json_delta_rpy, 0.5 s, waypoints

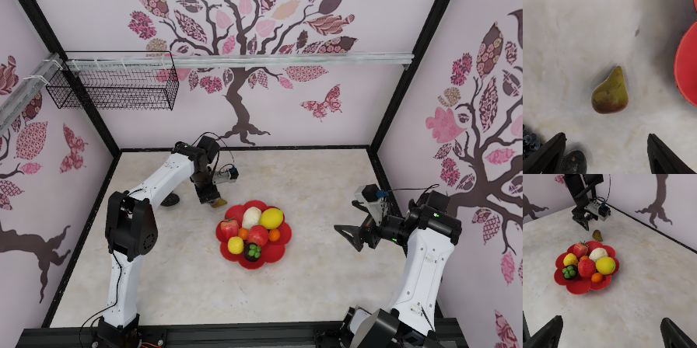R 236 -286 274, 58 68 -44, 75 -66 -2, 92. L 446 114 97, 19 -7 -98, -93 -33 -15, 74. Camera -126 -54 888, 64 -1 -77, -2 -100 0

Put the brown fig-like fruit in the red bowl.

{"right": {"position": {"x": -0.1, "y": 0.2, "z": 0.0}, "rotation": {"roll": 0.0, "pitch": 0.1, "yaw": 0.0}}, "left": {"position": {"x": 13.4, "y": -10.7, "z": -67.1}, "rotation": {"roll": -0.4, "pitch": -0.4, "yaw": -0.8}, "grip": 0.80}}
